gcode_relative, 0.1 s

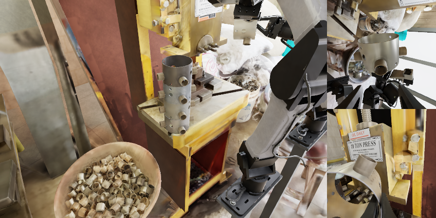R 300 -164 366, 87 44 21, 47 -88 -10, 7. L 243 -30 431, 37 -75 -55, 23 -49 84, 55. Camera -134 585 568, 66 -47 -59, -61 -79 -5

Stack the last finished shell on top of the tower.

T1 G91 G1 X0.0 Y0.0 Z0.0 A-0.1 B0.2 C0.1 S0.0
T2 G91 G1 X0.0 Y0.0 Z0.0 A0.0 B0.0 C0.0 S56.0
